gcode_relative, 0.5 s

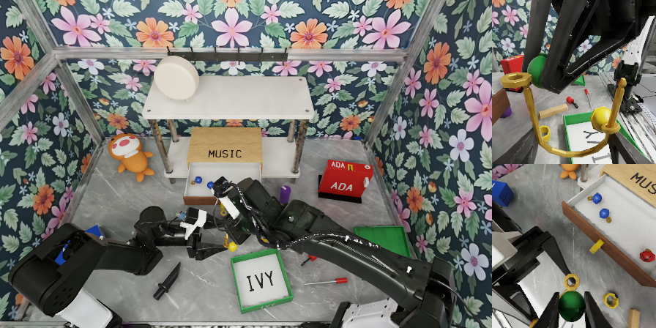R 233 -8 239, 48 50 -72, 73 -69 0, 25. L 214 11 177, -1 -100 -2, -100 1 3, 68. Camera -130 -44 883, 64 -1 -76, 0 -100 1

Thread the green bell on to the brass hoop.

T1 G91 G1 X-1.1 Y0.7 Z26.8 A-0.1 B0.5 C0.3 S14.5
T2 G91 G1 X-1.1 Y-0.4 Z2.1 A-0.3 B-0.3 C-0.1 S57.4
